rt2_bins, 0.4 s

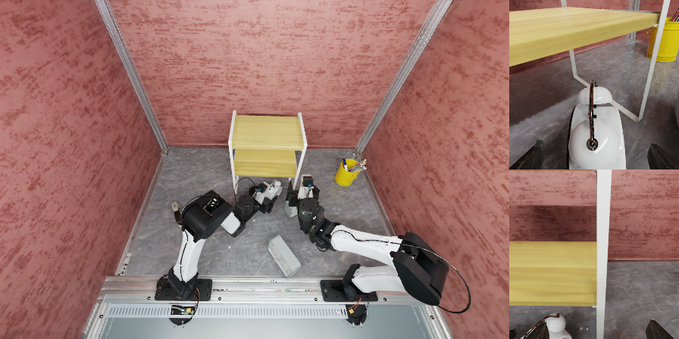R 338 -129 218, 100 0 -10, 0 -100 2, 69. L 384 -16 83, 75 -64 -13, -65 -76 -3, 79. Camera -138 66 881, 64 -2 -77, 0 -100 2

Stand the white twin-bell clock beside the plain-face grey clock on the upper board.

0 128 128 128 128 128 128 61 143 116 123 127 126 128 32
